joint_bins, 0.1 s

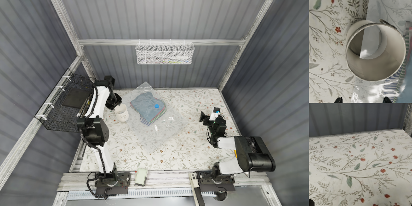R joints -3 83 17 53 5 3, 377 -337 129, 96 -13 -24, -14 -99 -3, 95. L joints 1 111 113 -80 0 -45, 408 316 192, 17 0 -99, 71 -69 12, 40. Camera -120 62 885, 63 -1 -78, -2 -100 0

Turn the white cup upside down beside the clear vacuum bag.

128 128 128 128 128 128 255 128 129 129 125 129 124 109
